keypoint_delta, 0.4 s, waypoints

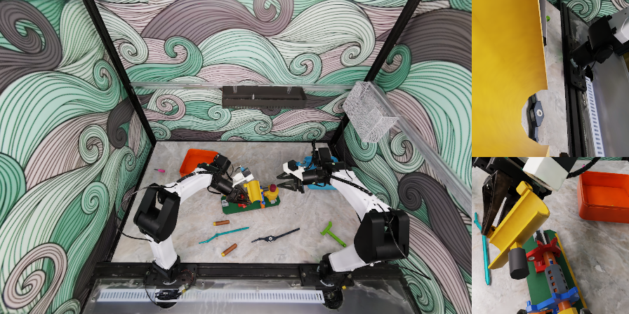R 185 667 435, -90 42 11, 9 -6 99, 35. L 56 720 372, 84 42 -34, 1 -64 -76, 15. Camera 887, 0 76 65, 100 -1 0

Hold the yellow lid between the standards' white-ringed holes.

R504494513515497437483495444 L499498497499515513499495491
